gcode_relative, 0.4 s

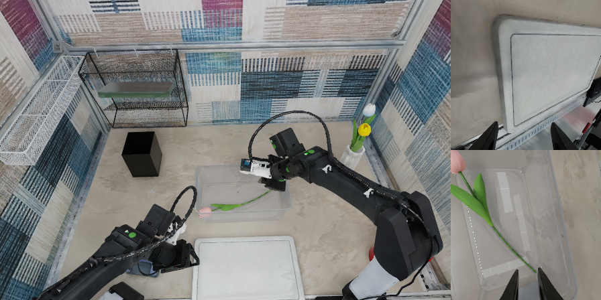R 351 -79 150, 34 43 -84, 94 -19 28, 19. L 116 147 78, -2 -53 -85, 1 -85 53, 53. Camera -117 30 872, 63 0 -77, -2 -100 -2

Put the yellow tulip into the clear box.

T1 G91 G1 X8.3 Y-44.2 Z11.2 A8.4 B-8.0 C-11.1 S24.8
T2 G91 G1 X0.0 Y0.0 Z0.0 A0.0 B0.0 C0.0 S53.5
